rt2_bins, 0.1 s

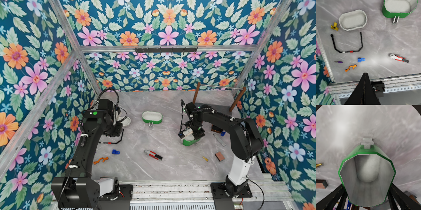R 307 -152 64, 1 -1 -100, 88 47 0, 78. L 252 294 205, 25 -5 -97, -17 -99 0, 0. Camera -114 71 888, 63 0 -78, -2 -100 -1

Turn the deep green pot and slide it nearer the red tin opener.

0 127 131 136 128 129 123 156 128 128 128 128 128 128 255
